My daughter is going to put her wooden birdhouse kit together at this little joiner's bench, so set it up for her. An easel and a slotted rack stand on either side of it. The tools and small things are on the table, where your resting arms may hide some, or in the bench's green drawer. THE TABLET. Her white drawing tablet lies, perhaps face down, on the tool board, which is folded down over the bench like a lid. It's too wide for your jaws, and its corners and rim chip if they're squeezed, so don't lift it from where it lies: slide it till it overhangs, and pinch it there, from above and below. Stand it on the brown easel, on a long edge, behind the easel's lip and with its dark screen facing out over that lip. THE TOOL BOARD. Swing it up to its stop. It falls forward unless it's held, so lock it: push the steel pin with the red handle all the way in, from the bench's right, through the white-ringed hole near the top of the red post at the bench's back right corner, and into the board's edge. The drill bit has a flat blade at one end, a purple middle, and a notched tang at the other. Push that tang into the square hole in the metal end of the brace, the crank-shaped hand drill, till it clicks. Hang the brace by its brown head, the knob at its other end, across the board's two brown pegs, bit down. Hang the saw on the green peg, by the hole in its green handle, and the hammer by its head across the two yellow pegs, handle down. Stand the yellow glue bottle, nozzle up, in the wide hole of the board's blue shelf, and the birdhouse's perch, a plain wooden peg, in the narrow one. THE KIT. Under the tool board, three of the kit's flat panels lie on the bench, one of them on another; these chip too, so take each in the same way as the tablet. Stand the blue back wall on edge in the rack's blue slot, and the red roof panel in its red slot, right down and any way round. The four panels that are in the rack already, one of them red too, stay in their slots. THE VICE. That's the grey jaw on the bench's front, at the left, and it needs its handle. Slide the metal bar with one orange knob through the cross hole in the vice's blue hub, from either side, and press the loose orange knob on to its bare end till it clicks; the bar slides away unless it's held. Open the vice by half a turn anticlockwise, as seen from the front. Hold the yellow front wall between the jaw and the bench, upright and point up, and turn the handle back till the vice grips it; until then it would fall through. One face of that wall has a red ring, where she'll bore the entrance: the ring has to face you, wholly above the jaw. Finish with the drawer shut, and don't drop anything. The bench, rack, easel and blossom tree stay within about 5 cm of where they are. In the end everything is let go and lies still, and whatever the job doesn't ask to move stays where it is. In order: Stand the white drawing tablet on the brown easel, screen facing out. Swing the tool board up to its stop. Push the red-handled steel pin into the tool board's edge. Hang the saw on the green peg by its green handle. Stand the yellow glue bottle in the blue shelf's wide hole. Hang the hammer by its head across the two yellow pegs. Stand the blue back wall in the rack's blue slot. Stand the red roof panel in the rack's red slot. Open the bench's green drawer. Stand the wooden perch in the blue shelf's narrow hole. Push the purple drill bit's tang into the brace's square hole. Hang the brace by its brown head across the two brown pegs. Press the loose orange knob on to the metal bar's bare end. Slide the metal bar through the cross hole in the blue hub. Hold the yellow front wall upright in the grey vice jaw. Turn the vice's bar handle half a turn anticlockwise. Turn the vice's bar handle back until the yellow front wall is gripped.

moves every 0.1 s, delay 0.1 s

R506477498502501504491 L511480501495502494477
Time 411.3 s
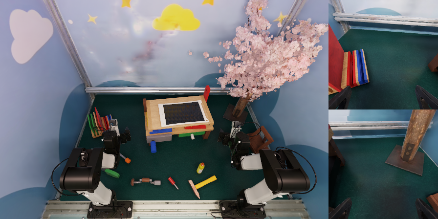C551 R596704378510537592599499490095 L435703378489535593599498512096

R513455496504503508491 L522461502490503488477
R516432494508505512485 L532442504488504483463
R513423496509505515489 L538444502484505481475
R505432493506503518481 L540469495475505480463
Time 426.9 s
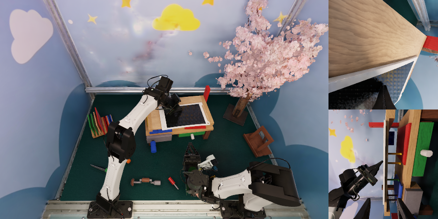C551 R532676339501500600499600500040 L524675395566571524563430533000

L490489546511497495500
L493490540511497496500
L494490534511498496500
L494490530511498497500
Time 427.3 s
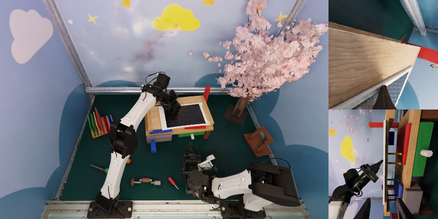C551 R532676339501500600499600500040 L523675401567570525562429534000

L495490530511498497500
L495490530511497497500
L495492529511497497500
L495494529511497497500
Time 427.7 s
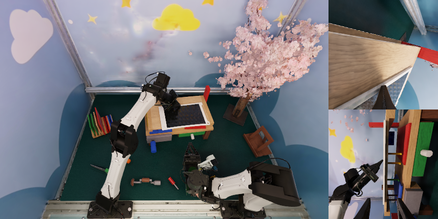C551 R532676339501500600499600500040 L523675401567570524562429534000

L495497529511497497500
L495500529511497497500
L495501528511497497500
L495504527511497498500
L495506527511496499500
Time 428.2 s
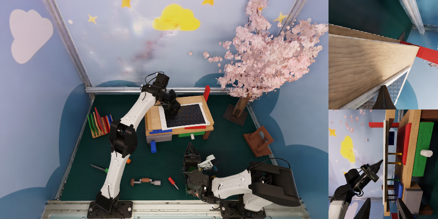C551 R532676339501500600499600500040 L523675401569568524560427533000

L495507527510496499500
L495508528510496500500
L494508528509496500500
L494508527509496501500
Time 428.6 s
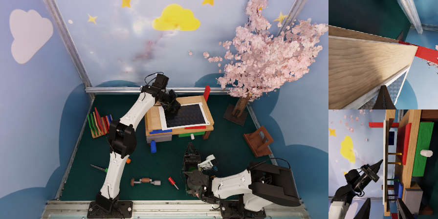C551 R532676339501500600499600500040 L523675401570567525559426531000

L494508527509496501500
L494508527509496501500
L494508526509496501500
L494508527509495501500
L494508526508495501500
L494508526508495501500
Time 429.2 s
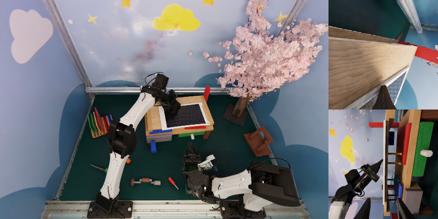C551 R532676339501500600499600500040 L523675401571566525559425531000

L493508527508495501500
L493502526508495501500
L493496526508495501500
L494492525508495501500
L493489525508495501500
L495488524509496500500
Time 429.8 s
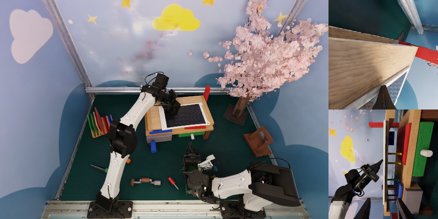C551 R532676339501500600499600500040 L523675402569568525560427532000

L497487524510497499500
L498488524510497498500
L498488526511497498500
L498488526512497498500
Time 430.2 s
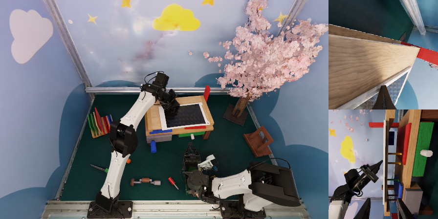C551 R532676339501500600499600500040 L522675401568570524561429534000

L498488527512497497500
L498487527512497497500
L498487527512497497500
L500487525512498497500
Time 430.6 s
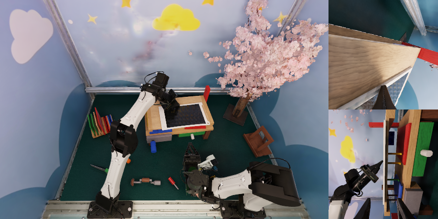C551 R532676339501500600499600500040 L522675402567570525561429534000

L501488521511498497500
L500489517509499497500
L500491513507499497500
L501493508504500498500
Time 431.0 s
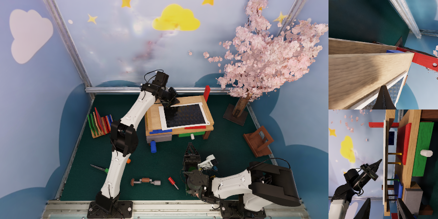C551 R532676339501500600499600500040 L522673407568567531560425529000

L501496504
L502499500
L501501498
L501502498
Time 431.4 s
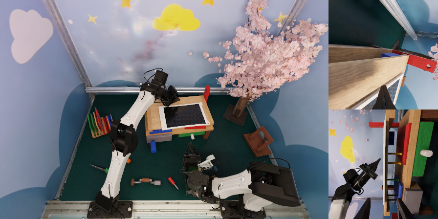C551 R532676339501500600499600500040 L522671408569565533559424527000

L500502497
L500502498
L500502498
L500502498
L500502498
L500502498
L500502498
L500502498
L500502498
L500502498
L500502499
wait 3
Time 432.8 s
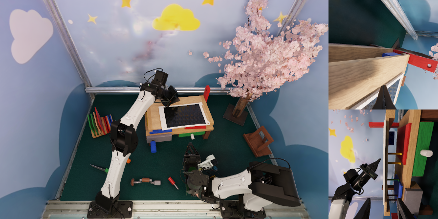C551 R532676339501500600499600500040 L522672408569565532559424528000

hold
L500505500
L500509500
L501511501
L501502503504500499500
L500501502503499500500
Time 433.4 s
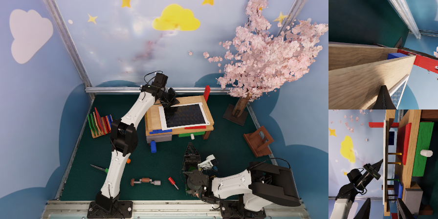C551 R532676339501500600499600500040 L522676408570565530559424528000

L499503501
L498503500
L497503500
L497503499500498502500
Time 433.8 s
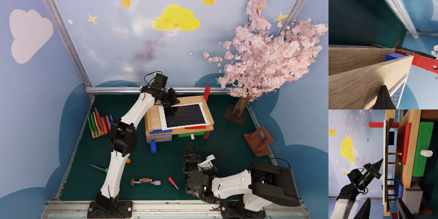C551 R532676339501500600499600500040 L523676408571564531558423527000

L497503498500498502500
L498503495500498503500
L498503492499498503500
L499503487499497503500
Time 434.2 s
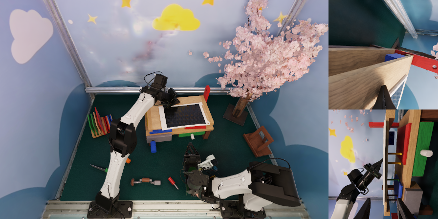C551 R532676339501500600499600500040 L523676408571562532557422525000

L500503482498497503500
L502503477497498503500
L504503476496498503500
L505504475496499503500
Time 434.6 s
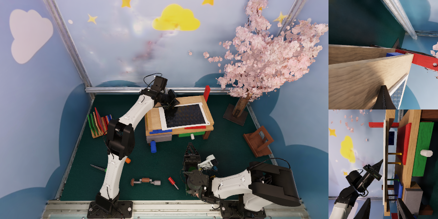C551 R532676339501500600499600500040 L522676406570562536557422524000

L507503474495500502500
L508504473494501502500
L507504476494501502500
L508505476494502502500
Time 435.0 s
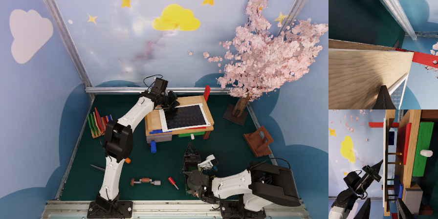C551 R532676339501500600499600500040 L522676403568562538558422525000

L508506474493502501500
L509506472493502501500
L510505471493502501500
L509505474493503502500
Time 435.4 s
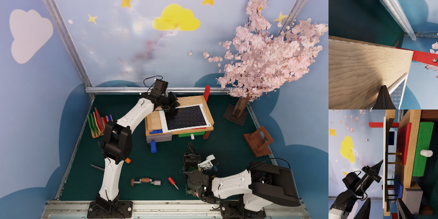C551 R532676339501500600499600500040 L522675402568562539557421524000

L509506477493503502500
L508507479492503502500
L507507479493503502500
L507507479493503502500
L508507479493503502500
L507506481493503501500
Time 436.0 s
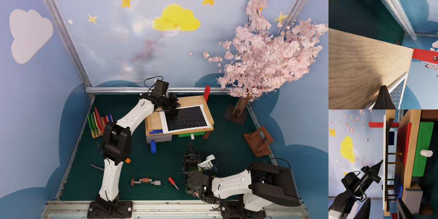C551 R532676339501500600499600500040 L523675400568562539557422525000

L506506482493503501500
L505507484494502501500
L504507486494502501500
L503506488495502501500
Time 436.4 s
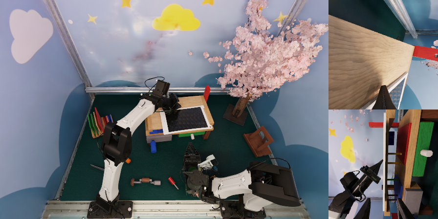C551 R532676339501500600499600500040 L524675398568563537558422525000

L502507491495502501500
L502507492496502501500
L502507493496502501500
L502507493496502501500
R501500513501502500500 L500504498496502501500
R501500525501503500500 L498502503496501501500
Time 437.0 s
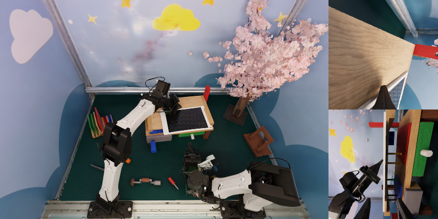C551 R531676339501500600499600500040 L524675398568563536558423526000

R500499535501504500500 L497498507497501501500
R498496537501504501500 L494494516
R496496536501502501505 L493485519
R496498536500501500505 L493476520504498499500
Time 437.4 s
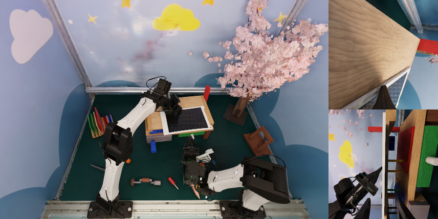C551 R532676351508500600499600501042 L525675394568568528560427531000

R498499535 L490470520507497499500
R499499533 L488465522510496499500
R498501526 L479465520515494502520
R497502520 L472464520519492505520
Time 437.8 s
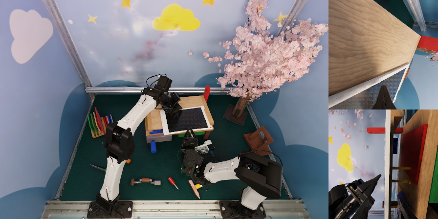C551 R533675361510499600499600501045 L524671393567570525562429533005

R496502512 L461459517523490509531
R497502507 L454447515528489511517
R498501504 L461446518527490508509
R499502504 L460447519528489509500
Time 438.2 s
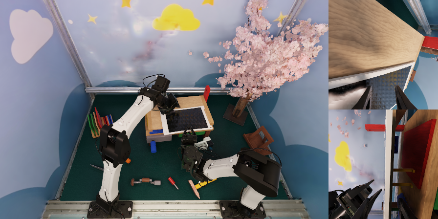C551 R532676363507500600499600500045 L516667389557575533569434530036

R500501504 L457452519528488511500
R501501503 L462460520524489509500
R501500503 L459453521526489510500
L456448520528488511500
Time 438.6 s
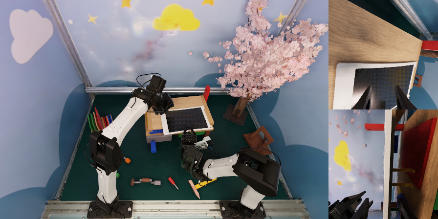C551 R532676364507500600500600500045 L508663387547577544575439526036

L461453519525489509500
R500500500501500500488 L470457521522491505500
R500501500501500500488 L480462524519493501500
R500500500501500500467 L485470525516494500500
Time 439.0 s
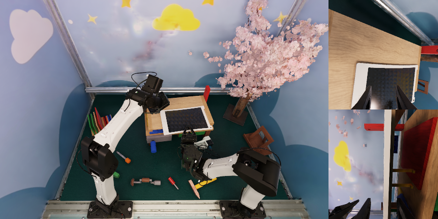C551 R532676364508500600499600500033 L501658385538576552579444524036

R501498499501500500473 L487470524515494499500
R501497499501500500482 L488468524516494498500
R501499499500500500495 L488468524516495498500
R501497499 L490469522515495497500
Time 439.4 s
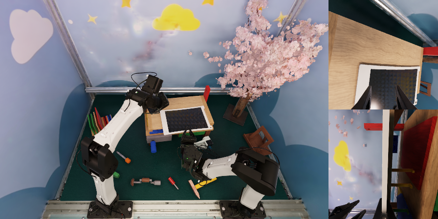C551 R532676364507500600500600500005 L500658387536576554580445524036

R501495499 L493471519513496497500
R500489494 L498476514510498497500
R499482490 L502483510507500497500
R502470486499497498496 L503489506505500497500
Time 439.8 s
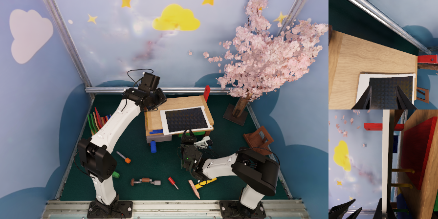C551 R532676364507500600501600500005 L498652391535570562579442521036

R505460483497495496496 L502495503
R511452487495493493496 L502498501
R513453493493491490496
R509465498492491488496 L500504498
